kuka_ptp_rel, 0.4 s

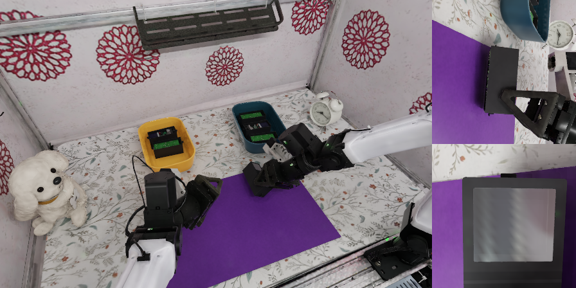R joints 35 93 46 -4 -13 48, 300 -54 45, 37 51 -77, -4 -83 -56, 41. L joints -18 63 26 7 36 -57, 265 118 131, 48 -77 -43, 3 -48 88, 68. Camera -80 239 651, 67 -25 -69, -36 -93 0

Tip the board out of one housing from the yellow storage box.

R: PTP_REL {A1 9.13, A2 10.60, A3 19.61, A4 -23.94, A5 17.09, A6 1.63}
R: GRIP(0.0)
L: PTP_REL {A1 -0.12, A2 -0.12, A3 0.00, A4 -0.05, A5 -0.15, A6 -0.02}
L: GRIP(68.1)
